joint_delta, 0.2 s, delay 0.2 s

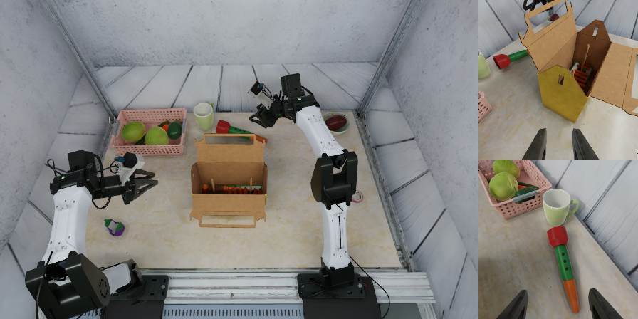R joints 12 129 124 -42 -35 -34, 548 -87 215, 42 68 -60, 86 -51 4, 56. L joints 19 69 58 -62 64 69, 259 232 247, 41 -80 -43, -88 -47 3, 26. Camera -140 -36 950, 55 1 -83, 0 -100 -2

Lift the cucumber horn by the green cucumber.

R489563465603446439499
